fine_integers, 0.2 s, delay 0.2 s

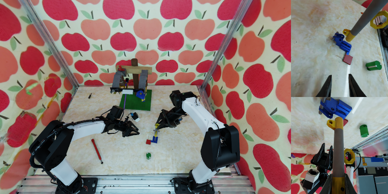R 255 -125 174, -21 67 -72, -96 -30 0, 19. L 268 1 78, -3 -81 -58, -92 -20 33, 29. Camera -59 -56 798, 65 0 -76, 0 -100 0
25532,-12472,17354,-20578,15195,8416,1947,26780,95,7829,18747,-12748,6172,2944

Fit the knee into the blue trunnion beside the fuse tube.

25595,-12576,16306,-20581,15153,8373,0,26774,102,7815,18744,-12748,6185,2858
